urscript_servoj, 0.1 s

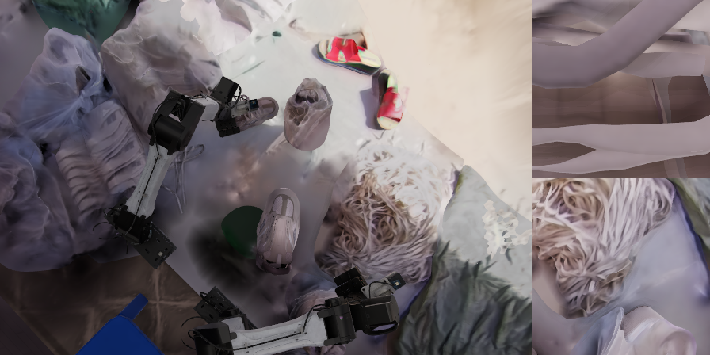R joints -34 83 72 -52 -9 -18, 303 -354 431, 46 -12 -88, -25 -97 0, 94. L joints 16 153 86 -8 4 47, 450 292 49, 25 0 -97, -52 -84 -13, 94. Camera 178 -137 1647, 13 12 -98, 70 -72 0
servoj([-0.5992, 1.4432, 1.2517, -0.9114, -0.1598, -0.3083]) # right
rq_move(2) # right
servoj([0.2706, 2.6780, 1.4953, -0.1393, 0.0716, 0.8228]) # left
rq_move(2) # left

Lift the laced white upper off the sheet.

rq_move(0) # right
servoj([0.2680, 2.6791, 1.4922, -0.1217, 0.0699, 0.8102]) # left
rq_move(1) # left
